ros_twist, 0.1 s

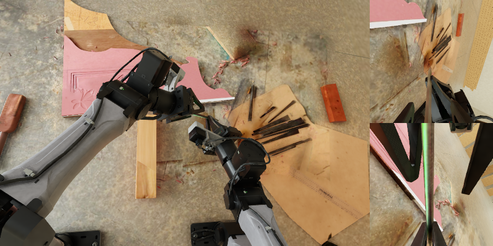R 328 -185 140, 89 25 -38, 45 -52 72, 8. L 343 -130 180, 0 -81 -59, 1 -59 81, 48. Camera 152 -24 712, 28 -14 -95, -4 -99 14

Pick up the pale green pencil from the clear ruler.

right_twist: {linear: {x: 0.000, y: 0.000, z: 0.000}, angular: {x: 0.00, y: 0.00, z: 0.00}}
right_gripper: {position: 0.000}
left_twist: {linear: {x: -0.002, y: -0.006, z: -0.004}, angular: {x: -0.04, y: 0.00, z: -0.01}}
left_gripper: {position: 0.037}
